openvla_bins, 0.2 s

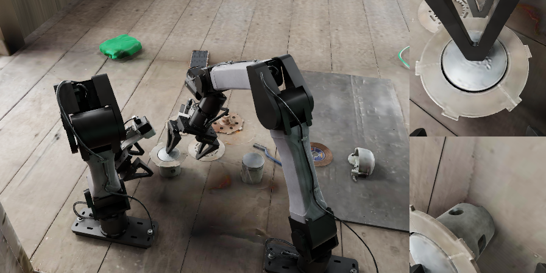R -56 41 1072, -45 78 44, 84 20 51, 92. L -161 67 1041, 68 34 64, 36 61 -71, 84. Camera 787, 0 -76 -66

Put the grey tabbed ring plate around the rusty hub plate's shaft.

127 128 128 128 127 127 255 135 126 130 128 127 127 249
